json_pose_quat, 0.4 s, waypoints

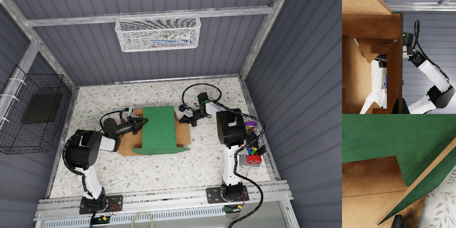R 409 -118 24, 0 81 -58, 99 -9 -13, 0. L 376 75 123, 33 -95 -1, 0 -1 100, 3. Camera -87 -37 962, 51 -2 -86, -7 -100 -1
{"right": {"position": [0.409, -0.118, 0.024], "rotation": [0.348, -0.677, -0.577, -0.298], "gripper": 0.000}, "left": {"position": [0.376, 0.075, 0.123], "rotation": [0.692, 0.703, 0.116, 0.118], "gripper": 0.003}}

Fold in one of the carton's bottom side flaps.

{"right": {"position": [0.405, -0.092, 0.045], "rotation": [0.346, -0.660, -0.580, -0.329]}, "left": {"position": [0.375, 0.076, 0.111], "rotation": [0.685, 0.709, 0.133, 0.099], "gripper": 0.000}}
